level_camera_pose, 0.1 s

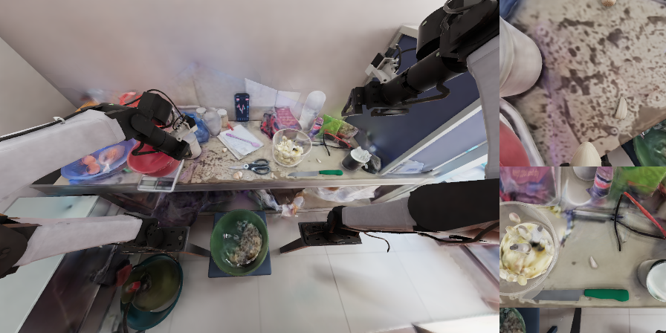R 339 242 377, -2 86 51, 100 1 3, 92. L -232 416 350, 19 91 37, 87 2 -50, 20. Camera 555, 2 82 58, 100 -2 0
R585560344498586551600501503092 L442604338519591537587502450020

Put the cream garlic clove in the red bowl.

L434593340523590537585500447014
